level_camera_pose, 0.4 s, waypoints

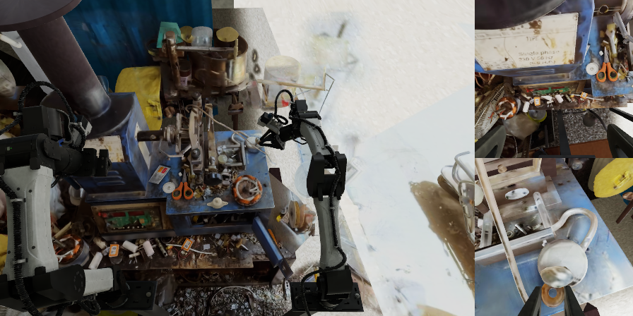R 112 878 691, -79 61 12, 22 10 97, 21. L -380 630 411, 1 88 47, 100 -1 0, 94. Camera 933, 1 82 57, 100 -2 0
R528719423421561512522510597021 L405658353501588547600499500094

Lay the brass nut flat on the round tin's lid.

R528716426422560517522502598018
